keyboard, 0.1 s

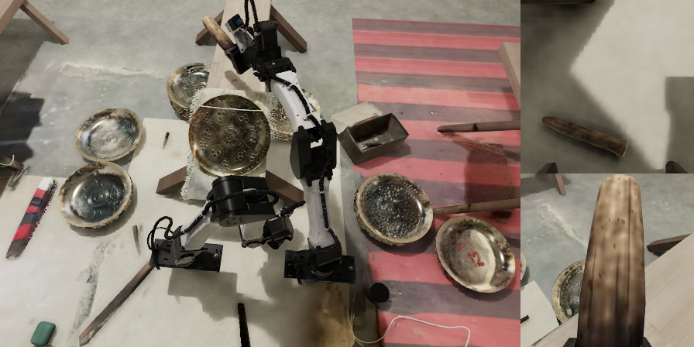R -75 673 772, -63 37 68, 72 -6 70, 33. L 74 1065 331, 35 85 39, 74 1 -68, 62. Camera 1106, 2 89 46, 100 -2 0

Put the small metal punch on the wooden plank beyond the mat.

R> x33 L> a1 f2 w1 q4
